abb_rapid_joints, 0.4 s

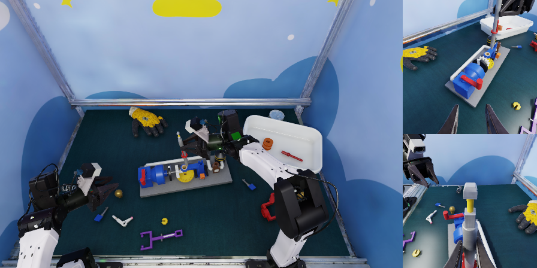R joints 23 99 73 -6 -60 -29, 354 -1 237, 6 96 -27, 100 -6 0, 14. L joints 18 42 32 -32 56 36, 233 235 198, 65 -66 -38, -71 -70 -1, 33. Camera -125 -58 883, 64 -1 -77, -1 -100 0
T_ROB_R: MoveAbsJ [22.8,99.3,73.1,-6.4,-59.8,-29.4], vmax, fine, tool0;
T_ROB_R: g_MoveTo 14.3;
T_ROB_L: MoveAbsJ [17.5,42.0,32.3,-31.9,55.9,36.0], vmax, fine, tool0;
T_ROB_L: g_MoveTo 32.5;

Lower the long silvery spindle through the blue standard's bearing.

T_ROB_R: MoveAbsJ [21.7,101.9,70.8,6.0,-65.9,-23.9], vmax, fine, tool0;
T_ROB_R: g_MoveTo 0.0;
T_ROB_L: g_MoveTo 32.9;
